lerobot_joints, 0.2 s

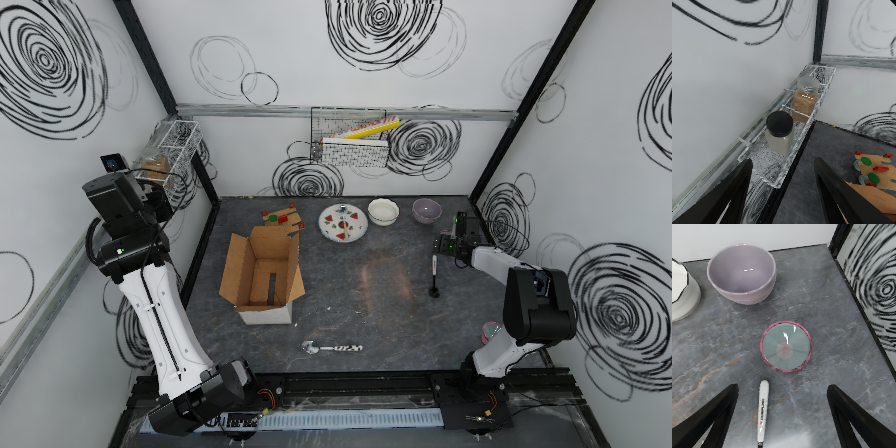R joints -4 95 55 -8 7 7, 427 -347 93, 65 -16 -74, -22 -97 2, 90. L joints 31 70 94 -43 -4 6, 299 496 447, 79 53 -32, 53 -84 -11, 66. Camera -138 82 884, 64 -3 -77, -2 -100 2
{"right_j1.pos": -4.0, "right_j2.pos": 95.4, "right_j3.pos": 54.6, "right_j4.pos": -7.8, "right_j5.pos": 6.8, "right_j6.pos": 7.2, "right_grip.pos": 99, "left_j1.pos": 30.7, "left_j2.pos": 69.6, "left_j3.pos": 94.3, "left_j4.pos": -42.7, "left_j5.pos": -3.7, "left_j6.pos": 6.5, "left_grip.pos": 72}

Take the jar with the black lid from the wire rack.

{"right_j1.pos": -4.3, "right_j2.pos": 96.7, "right_j3.pos": 56.0, "right_j4.pos": -5.6, "right_j5.pos": 7.8, "right_j6.pos": 8.6, "right_grip.pos": 100, "left_j1.pos": 30.7, "left_j2.pos": 68.8, "left_j3.pos": 93.2, "left_j4.pos": -41.0, "left_j5.pos": -6.0, "left_j6.pos": 5.4, "left_grip.pos": 73}
